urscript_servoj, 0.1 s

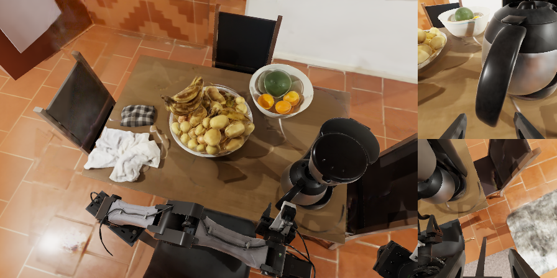R joints -13 77 100 -84 -6 -11, 278 -353 314, 48 1 -88, 0 -100 -1, 52. L joints -72 145 121 -59 -68 -78, 304 -122 93, 90 23 -36, 22 -97 -6, 56. Camera 21 -54 934, 38 26 -89, 57 -82 0
servoj([-0.2283, 1.3379, 1.7415, -1.4702, -0.1017, -0.1954]) # right
rq_move(112) # right
servoj([-1.2606, 2.5280, 2.1153, -1.0253, -1.1861, -1.3700]) # left
rq_move(101) # left

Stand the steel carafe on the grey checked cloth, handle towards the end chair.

rq_move(110) # right
servoj([-1.2466, 2.5141, 2.0861, -1.0039, -1.1830, -1.3393]) # left
rq_move(100) # left
